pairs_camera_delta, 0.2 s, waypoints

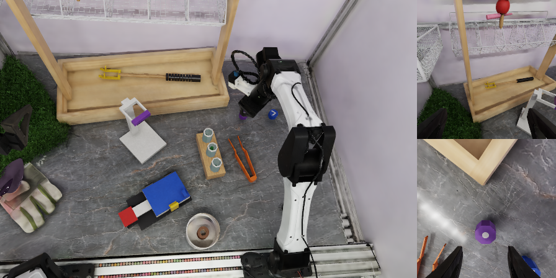R 135 -106 950, -26 30 92, 65 -65 39, 53. L -415 -66 557, 17 -79 59, 97 22 3, 90. Camera 865, 11 -43 -90

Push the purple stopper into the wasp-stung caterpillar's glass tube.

R: position x=-6 y=-5 z=+13 rotation rx=+1.1 ry=-0.4 rz=-0.5 grip=+1 | L: position x=-1 y=+0 z=+0 rotation rx=+0.2 ry=+0.3 rz=+0.1 grip=+1
